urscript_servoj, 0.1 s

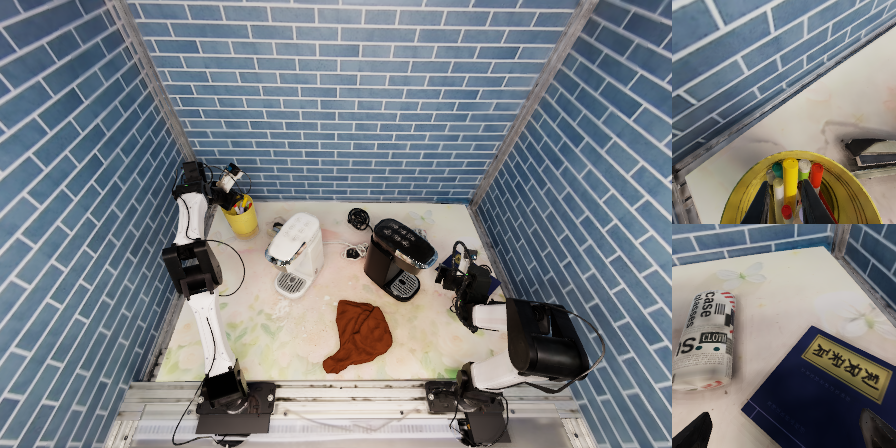R joints -9 88 20 41 2 3, 365 -369 76, 86 -16 -47, -20 -98 -3, 93. L joints 17 141 138 -48 34 42, 608 394 185, 67 -38 -64, -57 -81 -11, 22. Camera -110 57 893, 64 -2 -77, -1 -100 2
servoj([-0.1565, 1.5388, 0.3431, 0.7083, 0.0266, 0.0456]) # right
rq_move(0) # right
servoj([0.2944, 2.4555, 2.4117, -0.8364, 0.5954, 0.7345]) # left
rq_move(195) # left

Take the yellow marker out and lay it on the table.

servoj([0.2827, 2.4686, 2.4226, -0.8447, 0.5689, 0.7214]) # left
rq_move(198) # left
